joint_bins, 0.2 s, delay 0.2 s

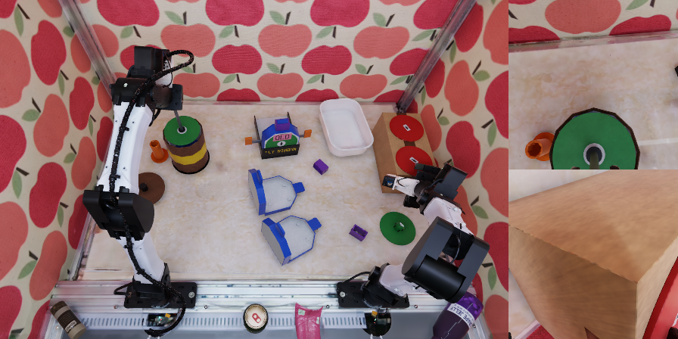R joints -35 80 39 -4 -15 -105, 329 -477 108, 71 -18 -68, 67 -15 73, 93. L joints -4 106 121 -63 0 0, 480 273 320, 67 -5 -74, -8 -100 0, 20. Camera -141 50 963, 51 -1 -86, 0 -100 1

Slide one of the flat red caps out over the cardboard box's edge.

124 123 124 126 125 126 254 128 102 97 141 128 128 0
